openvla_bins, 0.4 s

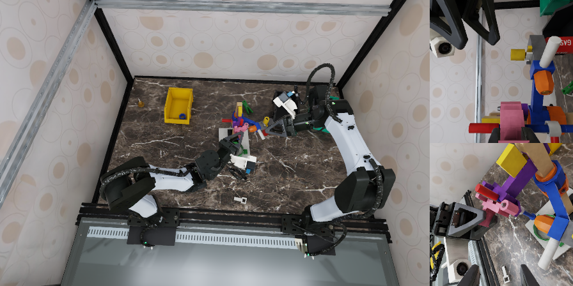R 194 -49 826, -87 18 46, 40 -27 87, 36. L 94 -26 853, 63 -70 34, 0 44 90, 21. Camera 978, 0 -47 -89

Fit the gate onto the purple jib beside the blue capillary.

128 128 128 128 128 128 99 123 126 129 127 139 153 0
